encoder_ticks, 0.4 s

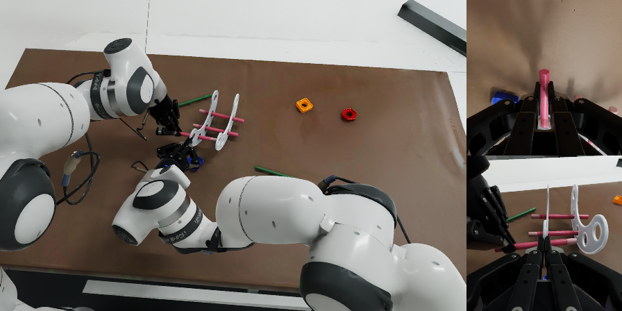R joints 51 42 17 -90 -90 102 128, 512 147 95, 91 -26 -31, -27 -96 1, 4. L joints -24 18 5 -114 -23 131 -82, 574 195 50, -4 -27 -96, 99 -16 0, 11. Camera 14 -5 929, 48 2 -87, 6 -100 1
2628,2520,2237,1025,1027,3206,3503,4,1777,2248,2106,751,1784,3536,1114,11

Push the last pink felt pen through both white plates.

2628,2520,2237,1025,1027,3206,3503,0,1768,2249,2104,754,1784,3539,1102,0
